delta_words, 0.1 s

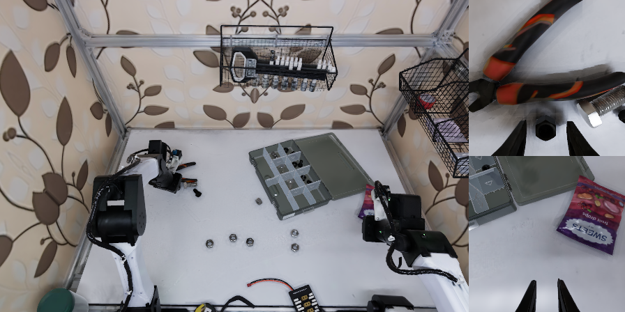R 385 755 354, 4 82 57, 100 0 -7, 20. L -237 861 561, 9 95 30, 95 0 -30, 41. Camera 881, -1 78 63, 100 1 0

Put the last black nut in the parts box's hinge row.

R close 1 L left 1 down 5 near 2 tipnear 1 close 1
